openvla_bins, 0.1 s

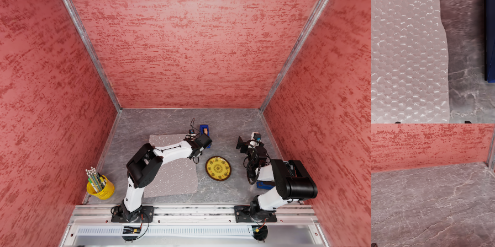R 376 96 909, 9 -64 76, 99 12 -2, 94. L 38 158 919, -4 11 99, 100 -7 5, 51. Camera 887, 1 -63 -78

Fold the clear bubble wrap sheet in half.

128 128 128 128 128 128 255 130 129 129 125 128 128 134
